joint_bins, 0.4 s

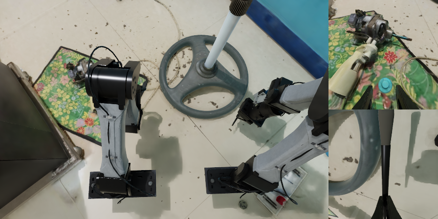R joints -29 118 41 -16 -15 10, 234 -266 82, 8 25 -97, -62 -75 -24, 6. L joints -6 141 29 70 -36 -30, 351 244 86, 66 52 -55, 63 -78 2, 36. Camera 60 64 859, 26 -3 -96, -4 -100 2

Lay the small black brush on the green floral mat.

138 98 112 107 100 118 0 154 62 109 69 203 142 99
